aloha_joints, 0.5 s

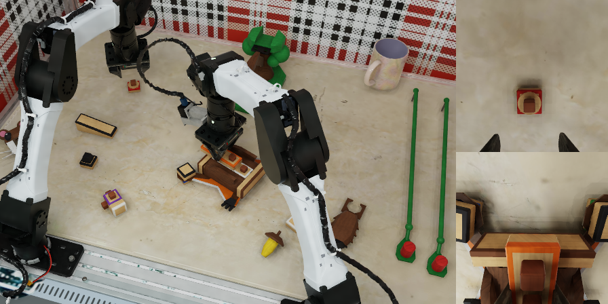R joints 44 127 109 -72 -1 -24, 311 -6 63, 0 1 -100, 93 -37 0, 31. L joints -5 131 116 -62 -7 -31, 497 287 72, 23 11 -97, 45 -89 0, 53. Camera -397 -216 952, 62 17 -77, 27 -96 0
[-0.079, 2.285, 2.017, -1.085, -0.128, -0.538, 0.56, 0.762, 2.220, 1.907, -1.249, -0.011, -0.424, 0.33]

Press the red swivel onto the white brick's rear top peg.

[-0.079, 2.285, 2.017, -1.085, -0.128, -0.538, 0.56, 0.764, 2.233, 1.932, -1.261, -0.011, -0.423, 0.00]
